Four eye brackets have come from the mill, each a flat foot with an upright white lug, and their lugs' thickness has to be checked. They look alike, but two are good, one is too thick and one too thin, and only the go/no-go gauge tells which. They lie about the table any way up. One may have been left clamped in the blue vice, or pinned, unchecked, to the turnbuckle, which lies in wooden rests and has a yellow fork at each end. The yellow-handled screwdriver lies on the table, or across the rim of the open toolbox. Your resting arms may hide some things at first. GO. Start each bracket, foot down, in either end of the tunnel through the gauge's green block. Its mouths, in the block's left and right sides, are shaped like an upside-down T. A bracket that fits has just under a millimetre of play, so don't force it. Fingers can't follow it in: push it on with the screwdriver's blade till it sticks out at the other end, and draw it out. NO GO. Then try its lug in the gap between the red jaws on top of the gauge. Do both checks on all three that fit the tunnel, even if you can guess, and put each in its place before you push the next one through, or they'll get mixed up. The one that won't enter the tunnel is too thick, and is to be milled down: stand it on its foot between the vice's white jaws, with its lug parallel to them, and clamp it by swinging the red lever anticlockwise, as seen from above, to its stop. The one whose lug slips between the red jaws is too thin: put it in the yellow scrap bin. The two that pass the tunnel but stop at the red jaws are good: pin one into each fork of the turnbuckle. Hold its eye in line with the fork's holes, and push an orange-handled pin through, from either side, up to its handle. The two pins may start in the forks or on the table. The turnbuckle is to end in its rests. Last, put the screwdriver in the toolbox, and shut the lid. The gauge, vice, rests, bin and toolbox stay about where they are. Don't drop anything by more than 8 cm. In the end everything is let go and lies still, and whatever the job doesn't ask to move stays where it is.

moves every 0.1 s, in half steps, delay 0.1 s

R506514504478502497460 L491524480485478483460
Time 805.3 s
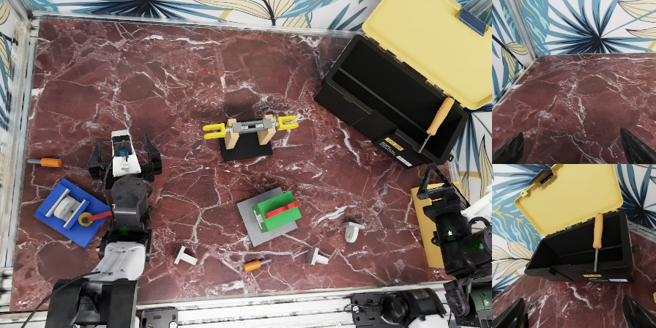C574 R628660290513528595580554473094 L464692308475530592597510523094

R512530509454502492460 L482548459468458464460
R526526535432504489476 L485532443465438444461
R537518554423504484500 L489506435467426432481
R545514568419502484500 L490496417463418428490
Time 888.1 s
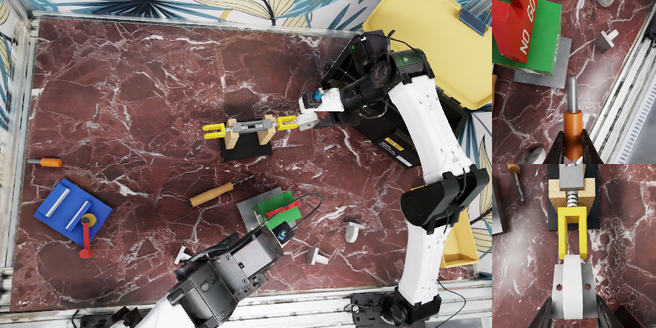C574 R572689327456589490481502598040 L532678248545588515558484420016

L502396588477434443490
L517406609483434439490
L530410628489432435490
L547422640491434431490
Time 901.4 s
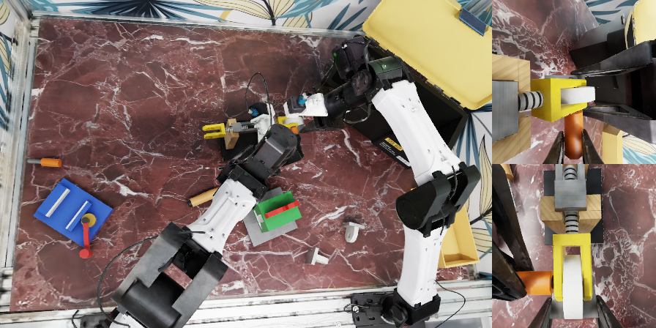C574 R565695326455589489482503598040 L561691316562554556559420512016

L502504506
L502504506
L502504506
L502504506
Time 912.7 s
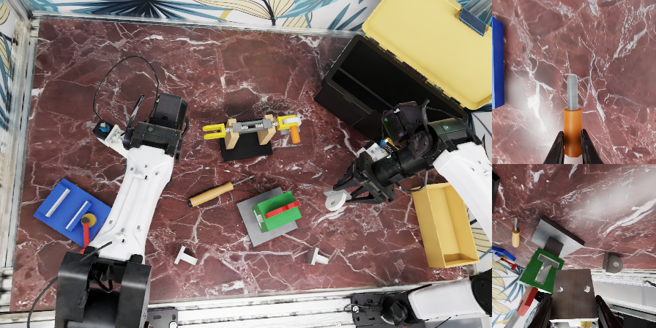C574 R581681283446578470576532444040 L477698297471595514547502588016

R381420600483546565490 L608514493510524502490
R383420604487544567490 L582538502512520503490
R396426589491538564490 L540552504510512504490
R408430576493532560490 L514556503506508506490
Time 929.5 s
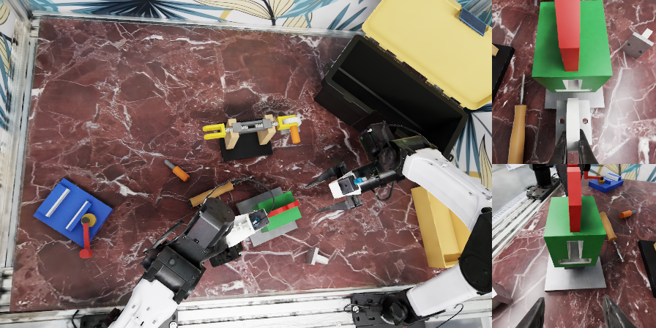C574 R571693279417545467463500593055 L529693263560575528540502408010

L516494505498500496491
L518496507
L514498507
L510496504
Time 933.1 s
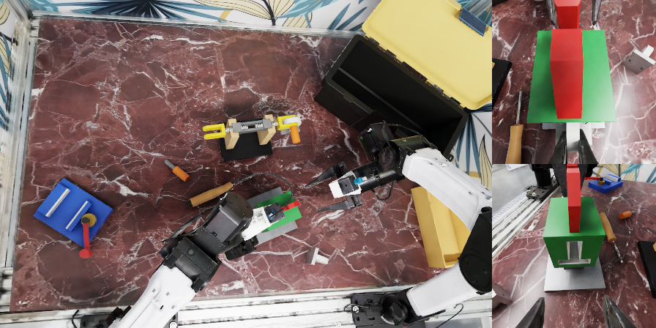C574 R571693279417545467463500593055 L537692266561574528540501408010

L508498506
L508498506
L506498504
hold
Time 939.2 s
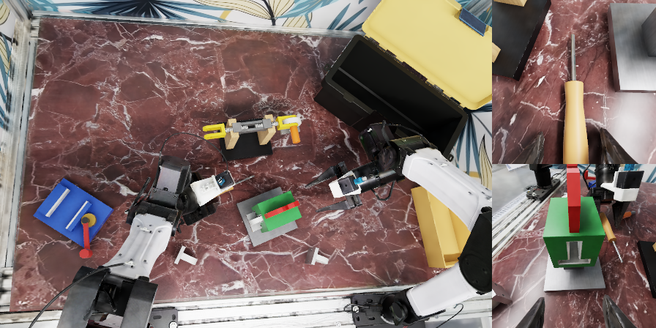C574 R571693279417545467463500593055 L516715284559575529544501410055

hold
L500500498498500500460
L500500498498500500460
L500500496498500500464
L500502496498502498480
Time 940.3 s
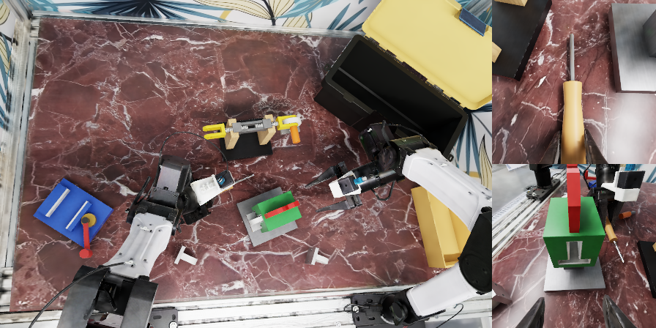C574 R571693279417545467463500593055 L516715284559575529544500410021

L499488486494500502490
L495474478490500504490
L491450472488500503490
L487430469492500504490
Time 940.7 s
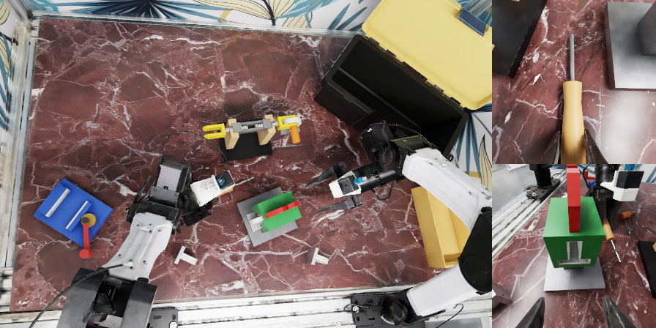C574 R571693279417545467463500593055 L515714282558577525543496410021

L473414447500504502490
L456410418504508500490
L440428381504510498490
L433456353500514498490
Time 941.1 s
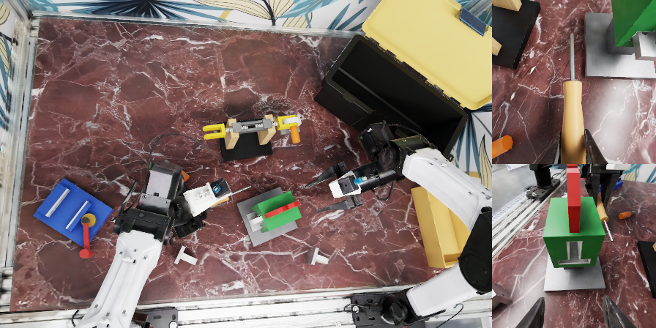C574 R571693279417545467463500593055 L510702273558578524543496410021

L443476361504510498490
L454478384510508496490
L495480432512504497490
L530482469512502497490
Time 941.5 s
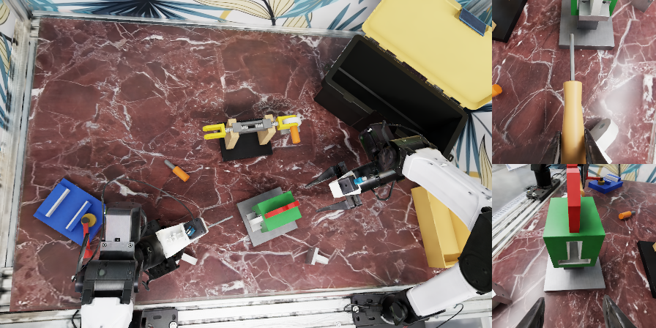C574 R571693279417545467463500593055 L499696255557577528544500410021

L551490490508508496490
L544498506504504498490
L521496519506496500490
L509496522510492500490
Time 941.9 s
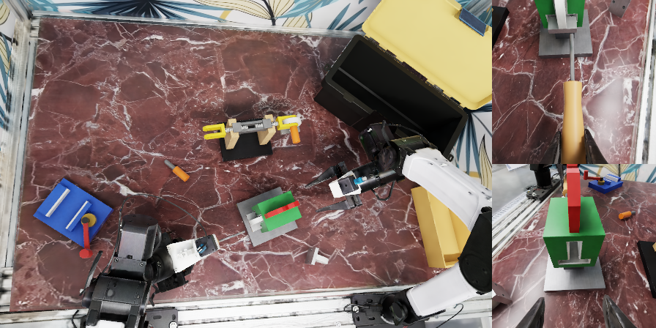C574 R571693279417545467463500593055 L506695250561576523536499407021

L501494524512492501490
L499494520512494501490
L499492518510496500490
L499492516512496501490
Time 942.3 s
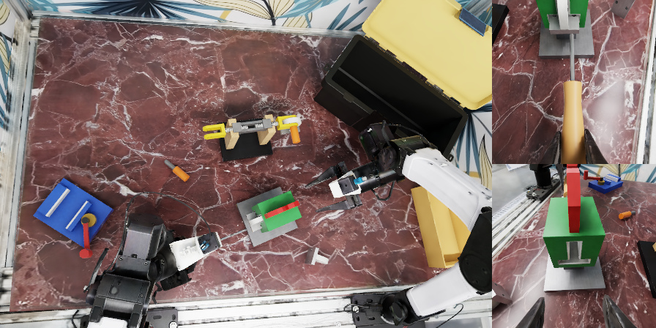C574 R571693279417545467463500593055 L507696251560576524538499408021

L499494514510498500490
L502494510508498500490
L500496506
hold
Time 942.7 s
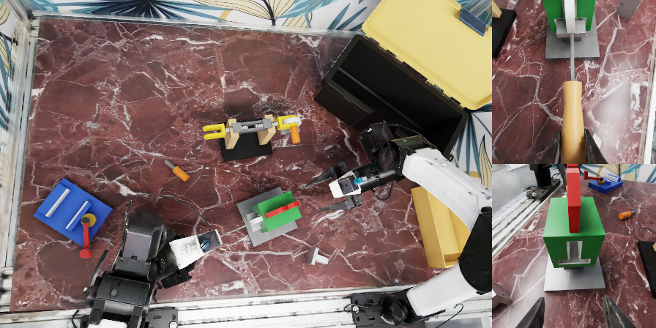C574 R571693279417545467463500593055 L507695253560575528539503408021

hold
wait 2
L506502502
L510504504
L514506507
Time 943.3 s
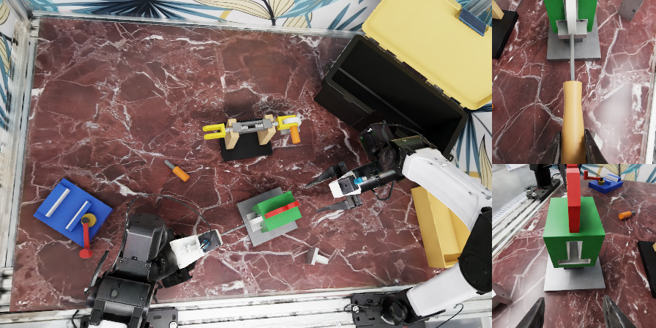C574 R571693279417545467463500593055 L507695253559575528540504408021

L514506509
L515504511
L515502513
L517500513
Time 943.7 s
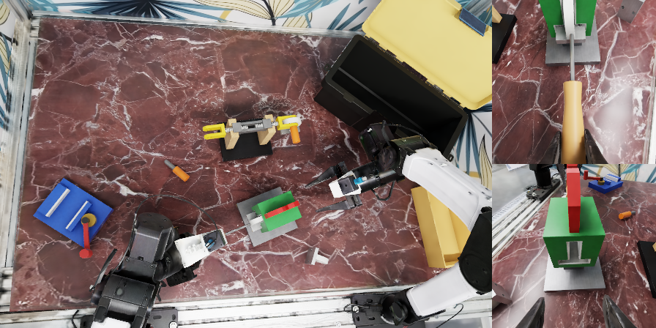C574 R571693279417545467463500593055 L510696254560575528539504408021

L515500513
L517498513
L517496515
L519496515
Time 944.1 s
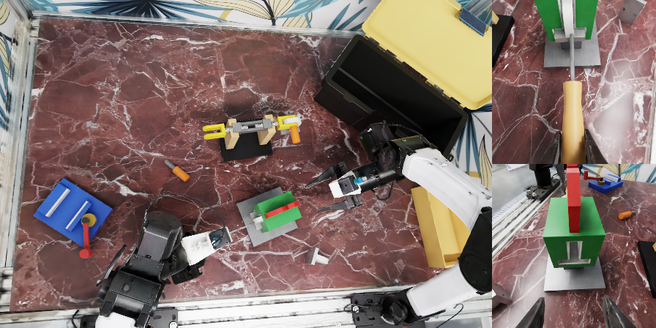C574 R571693279417545467463500593055 L512696254560575528539503408021

L517494517
L519492517
L519490519
L521488519
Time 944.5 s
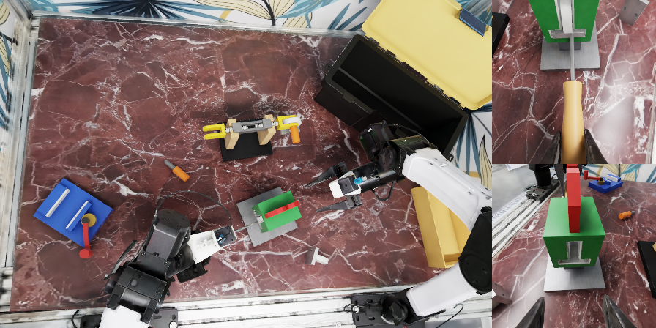C574 R571693279417545467463500593055 L514698255559576526539502408021

L521486521
L521484523
L521484523
L523484525
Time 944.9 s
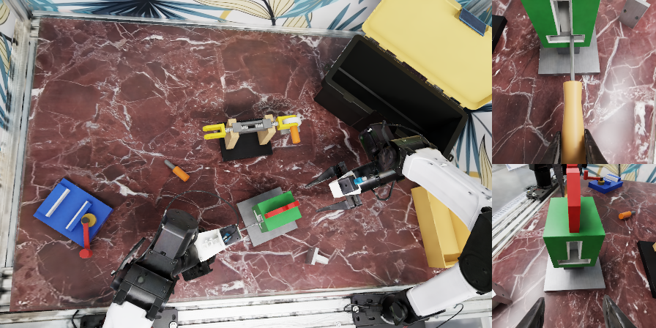C574 R571693279417545467463500593055 L517698255559576526539501408021

L521482523
L521482523
L521482523
L523484525
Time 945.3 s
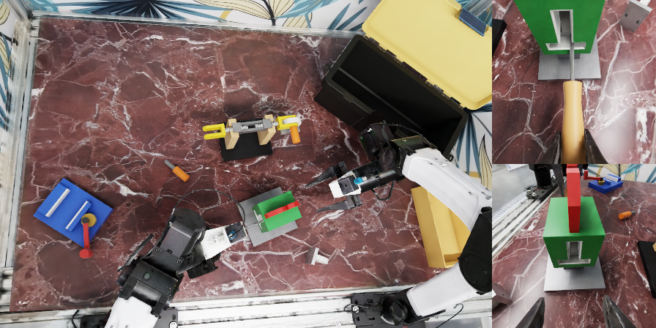C574 R571693279417545467463500593055 L519698257559576526539501408021

L523484525
L523484525
L523482523
L525482523
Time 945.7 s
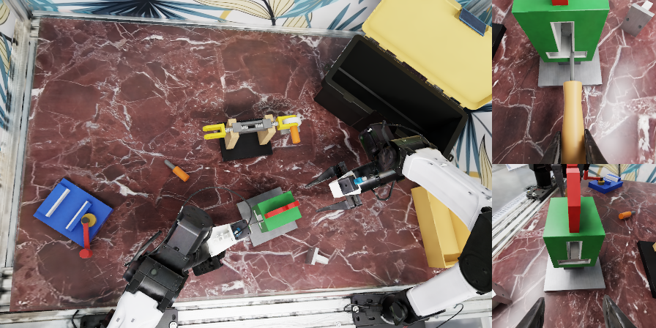C574 R571693279417545467463500593055 L522698258559576526539501408021

L523484523
L523484523
L523484523
L525484523
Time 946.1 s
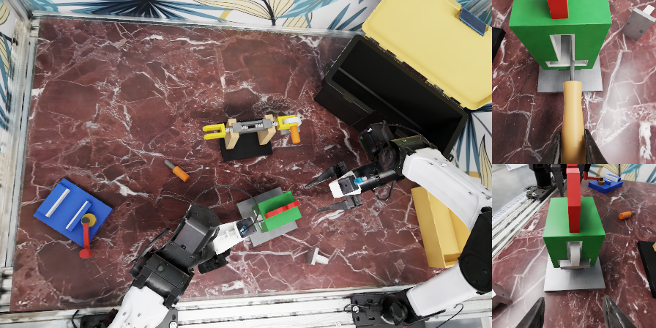C574 R571693279417545467463500593055 L524698259559577526539502408021

L523484523
L517484521
L511484519
L509484516
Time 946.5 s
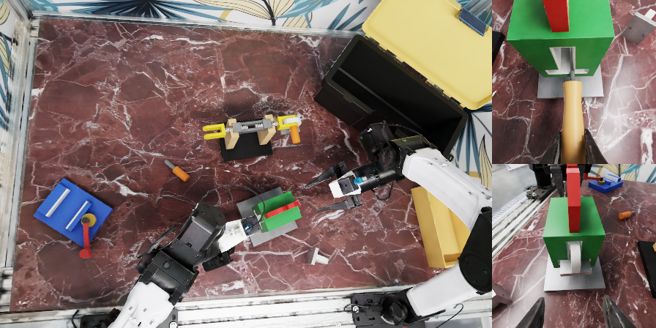C574 R571693279417545467463500593055 L526698260559577526539502408021

L509484516
L509484512
L508488508
L504494504
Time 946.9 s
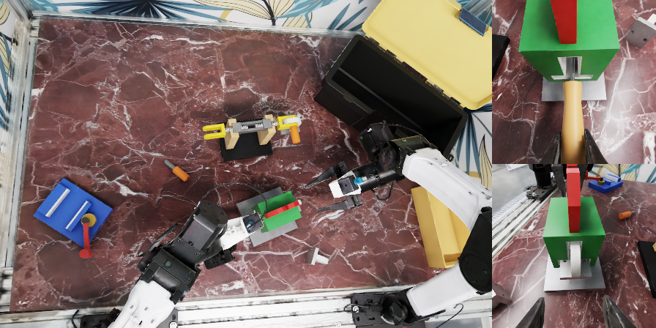C574 R571693279417545467463500593055 L527697261559576528540503408021

L502498502
hold
hold
R490504498498498496500 L479502487498502502490
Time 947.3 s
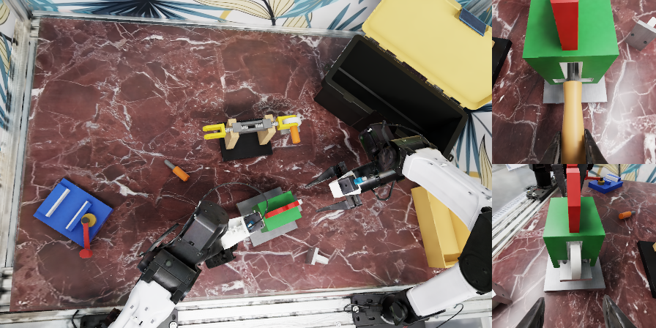C574 R571693279417545467463500593055 L527696262559576529540504408021

R480508495496496494500 L457506474496504502490
R472512495496494494500 L440506461494506502490
R472516497498496494500 L431514447492508504490
R476520499 L425526434488510505490
R478520499 L424532424486514507490
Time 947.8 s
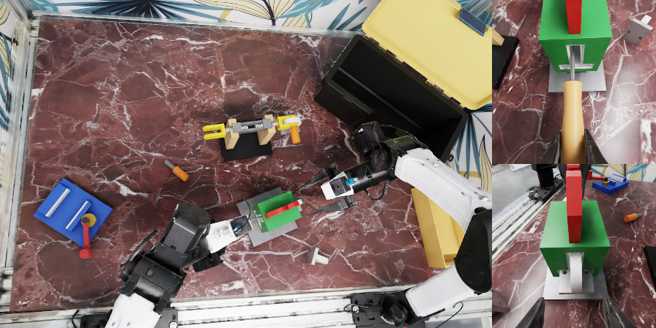C574 R566693278418545464460501592055 L520693260561574530540504408021

R480522495 L413512446488506505490
R480524491 L405490469492500504490
R483524487 L454460542498496500490
R483520487496502496500 L515432603506500494490
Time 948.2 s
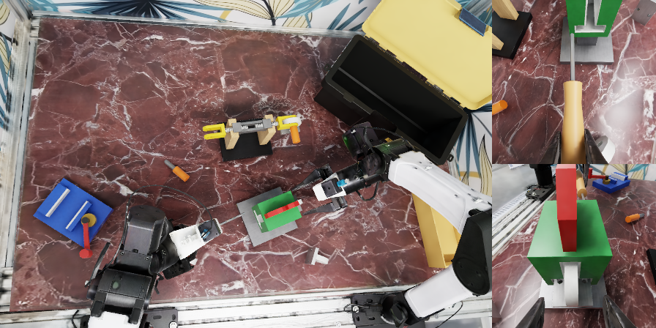C574 R563695277419546464460501592055 L504692259556576534546506411021

R488514491 L574464636508506490490
R494508498 L589508646508502490490
R498506498 L567564603504498494490
R500504496 L542586574502494496490
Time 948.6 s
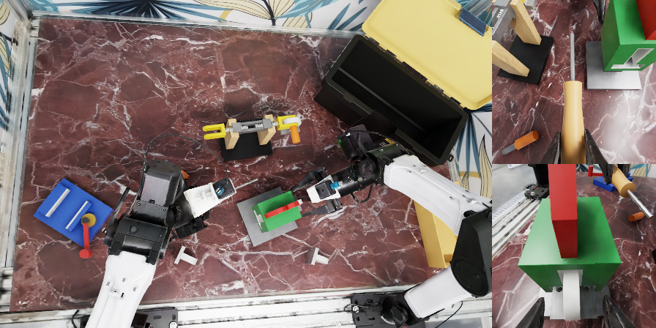C574 R561697276419546464460502592055 L514690278559575532543505410021

R500504496 L516588537500492498490
R500504496 L504592506496494500490
R500504496 L499580488494496502490
R500502496 L497566486494498502490
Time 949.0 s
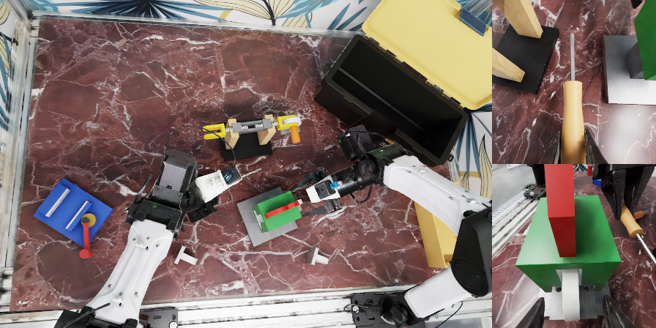C574 R561697276419546464461503592055 L517704285558575532545504411021

L497556486494500502490
L495556480492500502490
L495544478492500502490
L495532478492500502490
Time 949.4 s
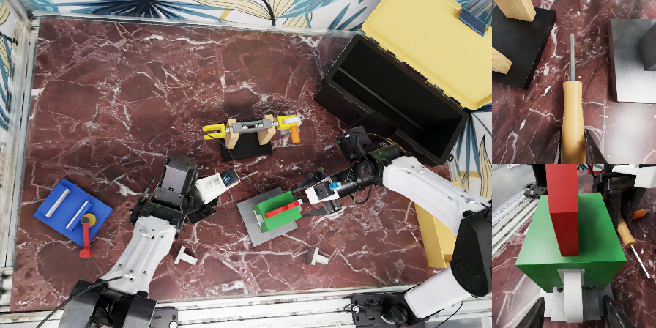C574 R561698276419546464461504592055 L517711285557576532546503411021

L495518482
R500496500 L495518480494500502490
R500496500 L495518478492502502490
L495520476492502502490
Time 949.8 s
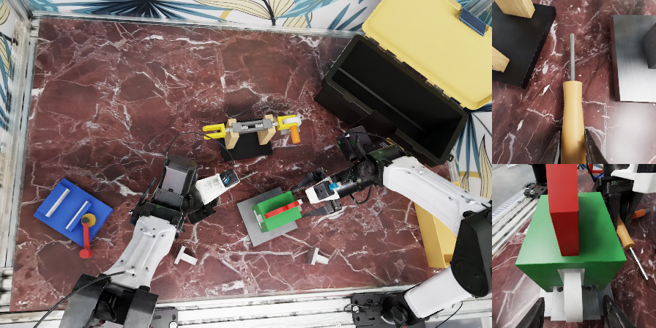C574 R561698276419547464461504592055 L517712285557575532546503411021

L495518478492502502490
L497514482494502502490
L498508490
L498504494
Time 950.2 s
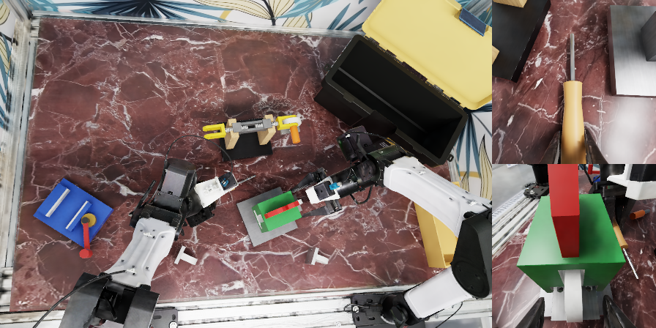C574 R561698276419547464461503592055 L517714283557576531546502411021

L500502494
L500502494
L500502496
hold
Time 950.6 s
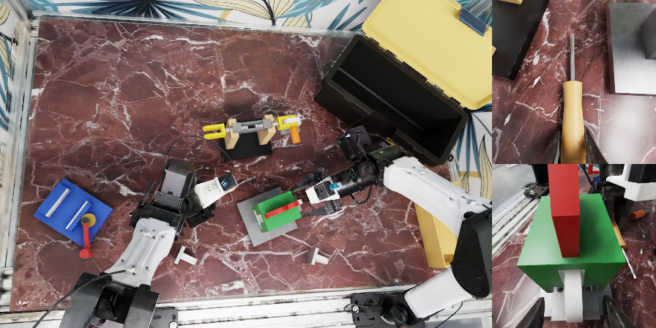C574 R561698276419547464461503592055 L517715283557577530546501411021

hold
hold
R500500500500500500460 L500500500500500498524
R500500500500498500460 L500500500498500498524
R500500500500500500461 L500500500500500498520
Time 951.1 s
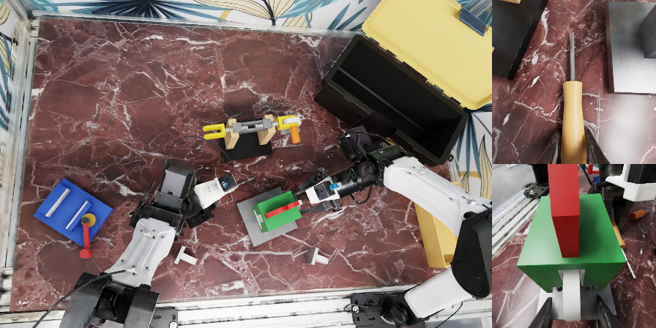C574 R561698276419547464461503592039 L517715282557577529545501411033

R500500500500500500461
R500500500500500500461
hold
L498484498498498502500
L496470492494498502500
L498454498498498502500
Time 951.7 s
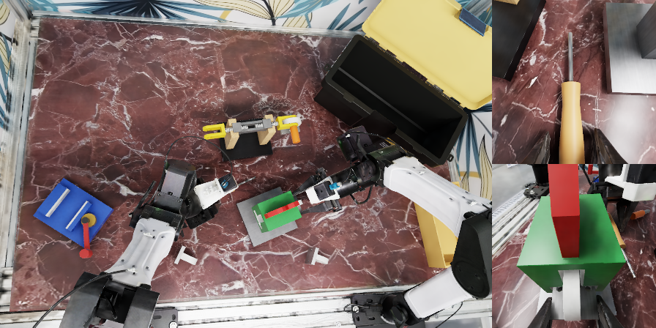C574 R561698276419547464461503592040 L517715282557577528545500411044

L500440510504498500500
R516500501498498500490 L503450516506498498500
R530498503 L501466512
R540498510 L500480506
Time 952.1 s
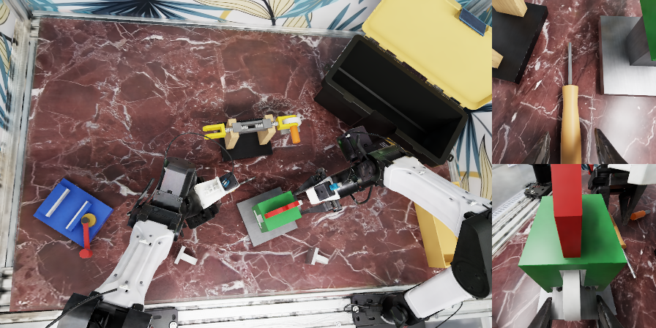C574 R561698276420547464460502592040 L517709282557577528545500411044

R549500514 L500482508
R553500519492504500490 L502480510
R549502518492508498490 L501480512
R560492511483528481490 L501480512
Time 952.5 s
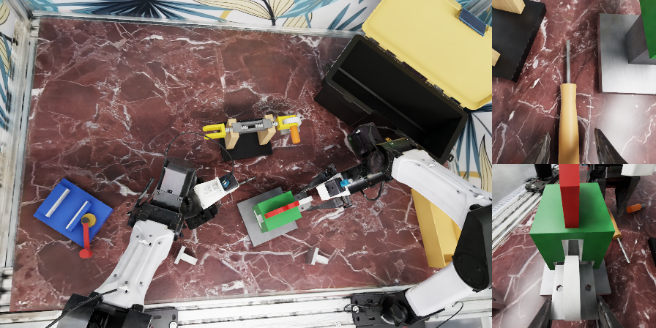C574 R568697279420548465461502592040 L517709281557577527545499411044

R576486506472548465490 L502484510
R573458484468568450490 L500492504
R559434471473580445490
R532422467479588443490
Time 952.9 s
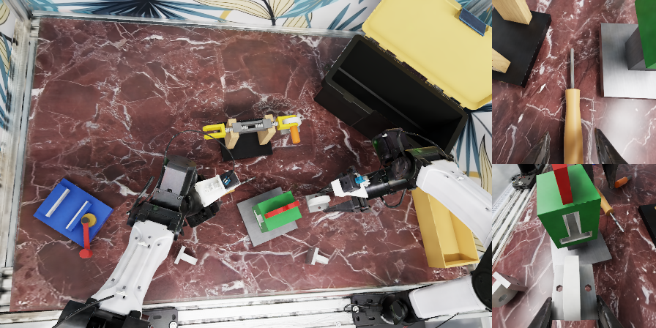C574 R578693277423559478484516597040 L517707282558576529545500411044

R513420473481594443490
R495426476477598445490
R493428480475604445490
R485424485475606445490
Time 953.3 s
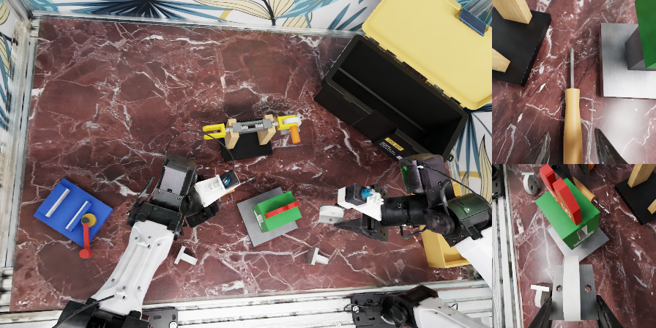C574 R578678267438578501524518595040 L517707282558576529545500411044

R478414493483608447490
R466416496484606449490
R458426498485604447490
R437450511486598451490
